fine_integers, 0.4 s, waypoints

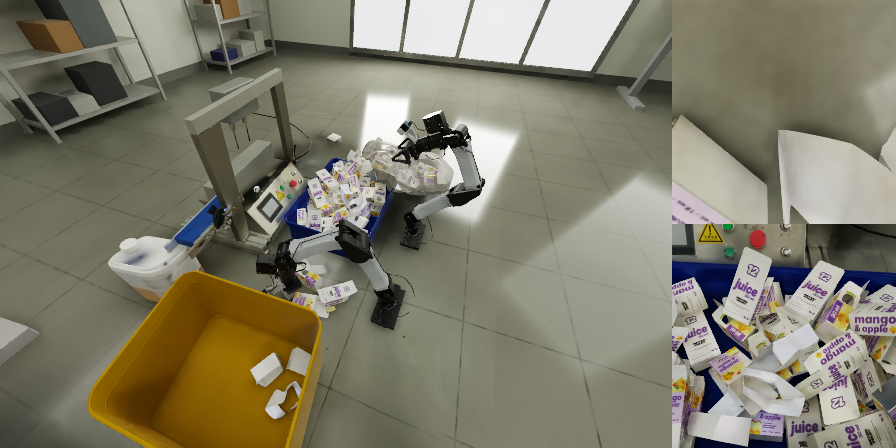R 143 -224 440, 85 -2 -53, 2 -100 7, 95. L 369 358 73, 8 -6 -100, 88 -46 10, 0. Camera -44 810 1017, 30 -65 -70, -91 -42 0
14308,-22408,44000,27020,886,14952,9460,36890,35753,7274,26081,15835,631,0

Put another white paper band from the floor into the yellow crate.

14317,-22414,44010,27015,897,14957,9460,32190,36128,24759,27918,12327,5708,0
